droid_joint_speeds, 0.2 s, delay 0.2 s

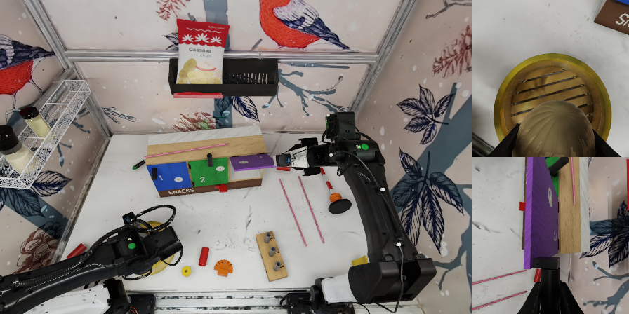R joints 3 81 92 -62 -33 -94, 341 -200 318, 48 57 -67, 77 10 64, 17. L joints -58 57 37 -66 -35 -86, 157 238 111, 50 29 -82, 50 -87 0, 58. Camera -116 -31 883, 63 -2 -77, -1 -100 2

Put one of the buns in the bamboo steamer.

[0.00, 0.00, 0.00, 0.00, 0.00, 0.00, 1.00, 0.02, 0.03, -0.13, 0.19, 0.01, 0.01, 0.40]
